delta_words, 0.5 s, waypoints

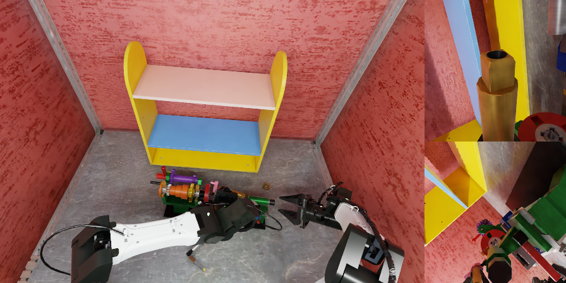R 273 739 356, -79 40 47, -4 73 -68, 44. L 62 672 369, 9 47 88, -16 88 -45, 18. Camera 882, 2 75 66, 100 -3 0

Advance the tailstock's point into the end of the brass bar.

R left 6 up 6 near 5 tipnear 1 tipleft 4 close 1 L right 11 down 22 away 18 tipnear 2 ccw 7 tipright 4 close 18
